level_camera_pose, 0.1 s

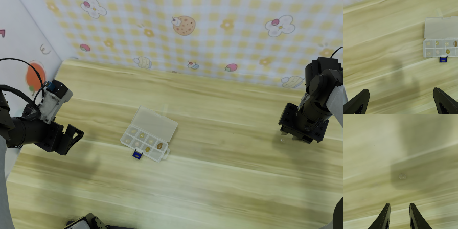R 292 645 224, -2 100 -3, 87 0 -50, 29. L -297 554 222, 23 88 41, 88 -1 -48, 92. Camera 723, -5 91 41, 100 5 0
R573661306498600497587500450029 L426639305523588541588499452092

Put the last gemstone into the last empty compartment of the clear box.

R576667307499600499587500452030 L426639305523589541588499452092
